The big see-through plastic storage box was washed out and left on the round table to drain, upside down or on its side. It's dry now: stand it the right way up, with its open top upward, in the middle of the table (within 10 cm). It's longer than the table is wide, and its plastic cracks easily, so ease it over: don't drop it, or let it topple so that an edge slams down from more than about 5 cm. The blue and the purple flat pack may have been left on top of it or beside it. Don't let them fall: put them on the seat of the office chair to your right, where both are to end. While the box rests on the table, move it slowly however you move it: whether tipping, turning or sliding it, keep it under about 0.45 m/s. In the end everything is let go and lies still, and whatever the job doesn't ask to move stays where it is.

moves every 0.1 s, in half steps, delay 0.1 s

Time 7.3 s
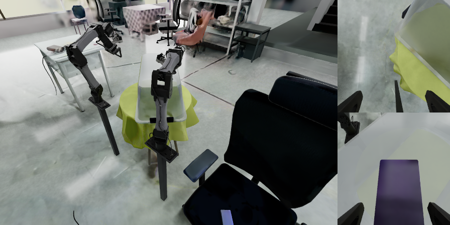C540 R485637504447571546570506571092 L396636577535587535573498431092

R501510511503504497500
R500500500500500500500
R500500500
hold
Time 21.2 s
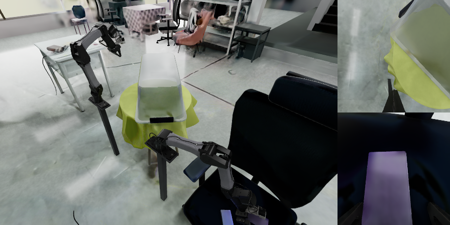C540 R615765326559574467448503414091 L401639581539588527574487434000

R527356540507488501500 L541486536490494471500
R528346548507486501500 L541488538489496473500
R532372544507486498500 L533486529492496478500
R522388559510484500500 L533486529492496478500
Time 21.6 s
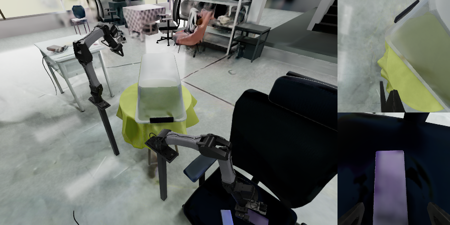C540 R612751329555578470449503414091 L406640586546586521574475438000

R508400573513484506500 L533486529492496475500
R492398586517484511500 L534488535490496474500
R507400570513484503500 L529488531492496478500
R509392569513486500500 L529488531490496477500
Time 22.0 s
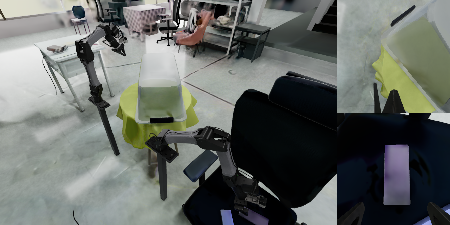C540 R608746335549583475451503413091 L409640589551584518574468441000

R498396576514486501500 L530486532492496475500
R482398589518484507500 L531488538490494474500
R497408577516486503500 L527488530492496478500
R492408576517486501500 L529488531490496477500
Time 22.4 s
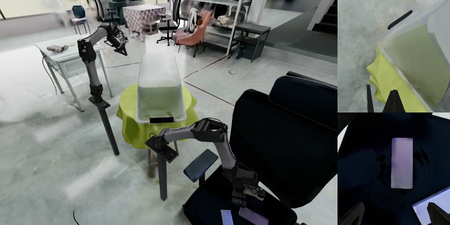C540 R603737343545587480453504412091 L412641593557581515573459445000

R481412580517488504500 L529488534490496477500
R464410592522486508500 L531488541490496474500
R483416579517488504500 L526490531492496478500
R481416580519488502500 L526490531490496477500
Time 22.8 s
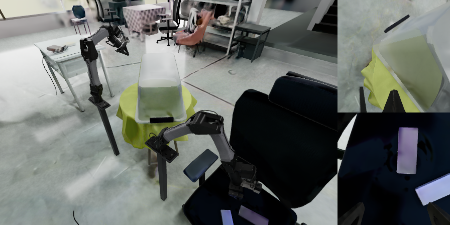C540 R597731349540590485455505411091 L415642596561578512572453449000

R469420583519488505500 L529488534489496476500
R453420593521488509500 L531492541487496474500
R469426580519488505500 L528492533489498478500
R469426580519490502500 L527494530489498478500
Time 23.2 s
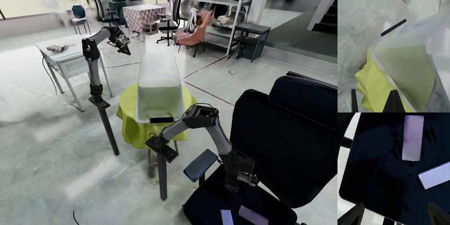C540 R590724357535593491457507410091 L419643601566574509569444454000

R460430584521490506500 L528490533490496477500
R444428594522490510500 L531490538489496476500
R463432581519490505500 L525490533490496477500
R459434583519490505500 L526492534489496478500
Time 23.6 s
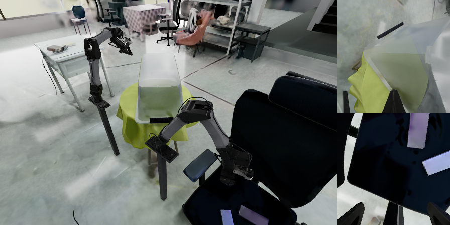C540 R584720363530595495458509410091 L422644603570571507567438458000

R448438587522492508500 L529494534488496477500
R436434595524490512500 L533496539486496476500
R450440583521492506500 L526496531489498478500
R450440583522492508500 L526496531489498478500
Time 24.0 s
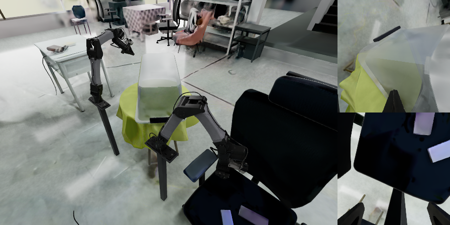C540 R577715371525597500459511409091 L425645607574567504564432464000

R441444589522492510500 L530494532488498477500
R429440597526492513500 L535496539486496476500
R443446583521494509500 L529498531489498478500
R440444583522494510500 L531500528486498479500
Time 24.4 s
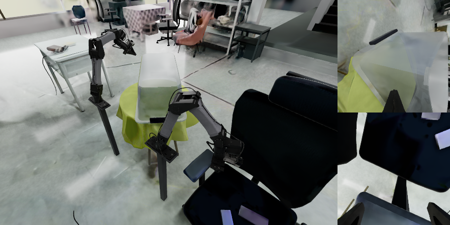C540 R570711378520598505460513409091 L429646611578563502560426469000

R435446586524496512500 L536498529486498479500
R421442598526494516500 L543502532483498476500
R436448585524494512500 L537502527488500480500
R436448585524496515500 L541502523485500480500
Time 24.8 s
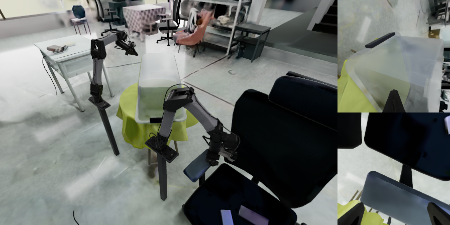C540 R563707386514598511460516409091 L433648615581558501557421476000

R431448588526498519500 L544500522486502479500
R418442601528498520500 L551502523485502477500
R431446586525498517500 L544502515487504481500
R430444587526500519500 L546504514484504482500
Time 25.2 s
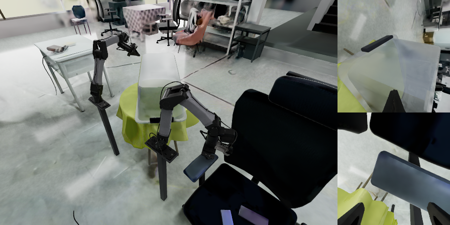C540 R556702396507598517460519410091 L437651619584554498553417484000

R430442590526500521500 L547502515485504480500
R425432602530500524500 L551506516481502479500
R438436586526500519500 L544504510484504482500
R439432585526504519500 L542506508484504482500
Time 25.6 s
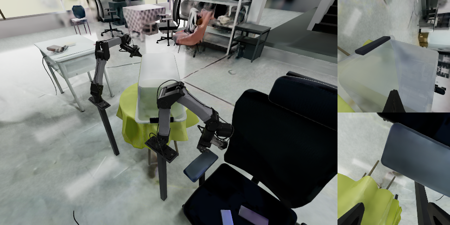C540 R550699404499597523459521411091 L441653621587550496549414490000

R441428589526506519500 L542504511484504482500
R437418601527506517500 L546508514481504482500
R446426582524506515500 L539506509485504483500
R440428580526508516500 L537510505484504485500
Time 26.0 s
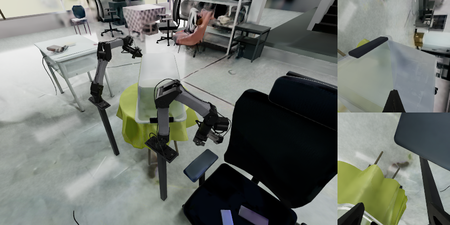C540 R544694415492595530456524413091 L446656623589546493546411499000

R435430584527508517500 L537510505481504485500
R426426597530508517500 L542522506477506484500
R435432581527506514500 L536522503480506486500
R429438579529508518500 L534520502480506486500
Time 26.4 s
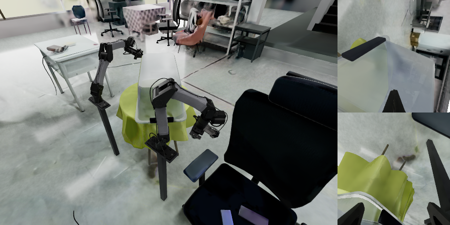C540 R540690423490593536453528416091 L450658625590542491543410505000

R419442581532510521500 L534510502480504486500
R407440592534508522500 L537510505480504486500
R416446576531506520500 L532508502484506487500
R414448572532506521500 L531514500482506488500
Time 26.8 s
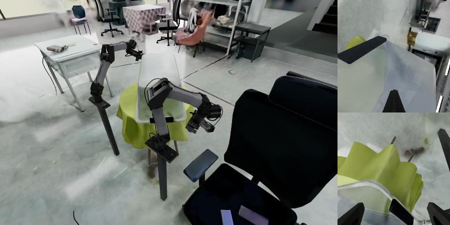C540 R534685433488588545450534420091 L453661626591539488541410513000

R408450572534508525500 L531514500480506486500
R398448582538506526500 L533518501477506487500
R419450568533504519500 L530512498482506488500
R421450562535504520500 L530514498482506488500
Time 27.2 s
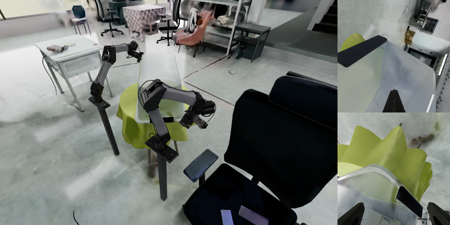C540 R524683442482582554446537425091 L456664627592537485539410522000

R423450556535504520500 L528512497483506489500
R416452556535500520500 L528514497483506489500
R423450551533500519500 L527516496482508491500
R438454542529500518500 L522512495485508490500
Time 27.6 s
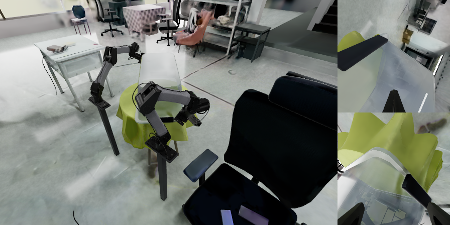C540 R515680449478575563442542430091 L458667627593534483538412529000

R442458533527500517500 L519506495488508490500
R446460528526498516500 L518506491486506491500
R444460524524496515500 L518506491489506491500
R447460524523494513500 L519508492489508491500
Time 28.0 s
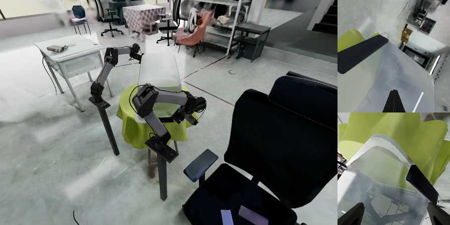C540 R512678452475570567439543434091 L459668628593532482537413533000

R447462521520494514500 L518512491489508491500
R448464520520494514500 L516516493489508491500
R448464517520494514500 L515514491488508493500
R452464515520494511500 L515510491491508492500
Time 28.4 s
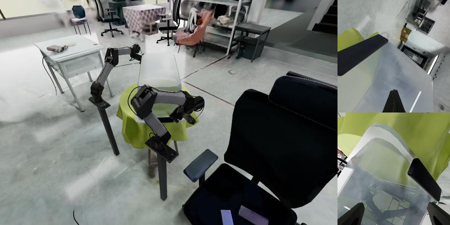C540 R509677454473567569438543434091 L460669628593531481536414535000

R456466513518494509500 L513508490493508492500
R462468513517494508500 L512504489493506492500
R464470509517494508500 L512502489495506493500
R465470508515494507500 L510504488495506493500
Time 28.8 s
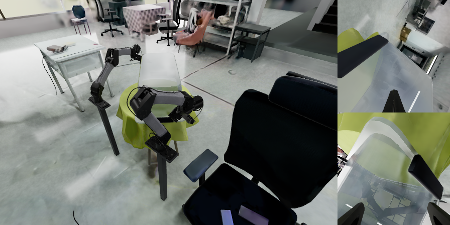C540 R508677455473566570437543435091 L461669628593531481536414536000

R464470507514494509500 L509502486495508493500
R465470508514494509500 L507504488494506495500
R467474506512496507500 L505506491495504496500
R472482503508496509500 L503510497
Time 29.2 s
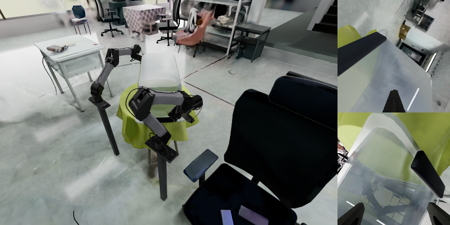C540 R506674456472563573439546436091 L462668627594527478534413536000

R480490499504498508500 L500512500
R490496500501500508500 L499508502
R496500499 L499506502
L499504502
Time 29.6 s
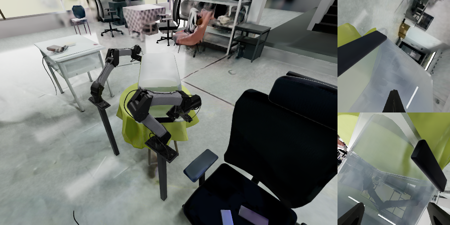C540 R503673456469560574437546437091 L462669626594527477534413537000

hold
hold
hold
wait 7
R502500501500500497460 L500502497
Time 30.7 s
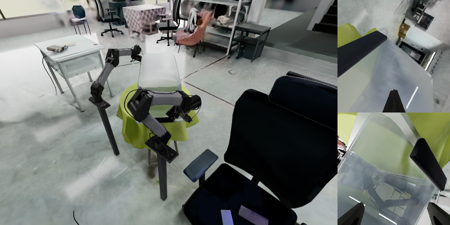C540 R503673456468560574437545437091 L462669626594527477534413537000

R501500506500500497460 L499502494500502503500
R498502512500500497460 L499500486500504503500
R498502519500498497460 L499492479502506504500
R500500526499500494460 L498488468502508504500
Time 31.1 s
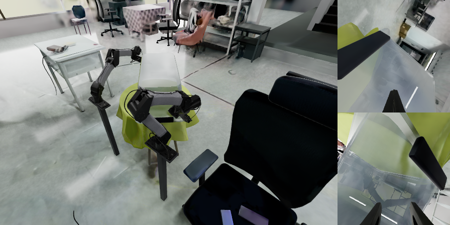C540 R502673456467560573436543436032 L462671626593528476535414538000

R503498531501502493477 L500484459502512507500
R505498535502504491500 L501480452503512505500
R509496536502504491500 L500476449503512505500
R513494538503504490500 L500476449505508504500
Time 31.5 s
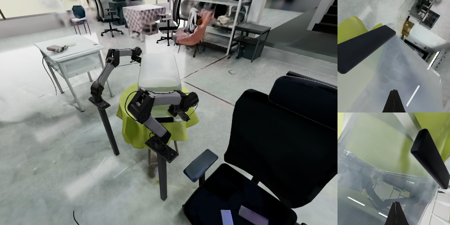C540 R499674461464560571437540434000 L462673620591530471539416537000

R514492540506504489500 L497470446503506503500
R519488536509504489500 L502454447503508500500
R523484532512504489500 L510426462511508493500
R523484526511502486500 L515420463510510490500
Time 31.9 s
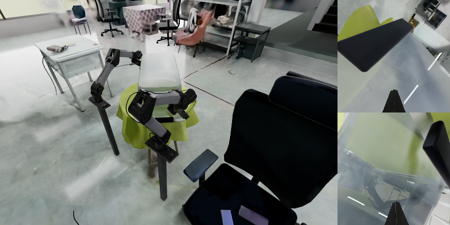C540 R499673464465560572437542435000 L461679615589532468543420542000

R520482524513500487500 L516424459505510491500
R516482521513500487500 L518424453503512490500
R516480521513498487500 L519422448500512490500
R514478521513498487500 L521422442499514489500
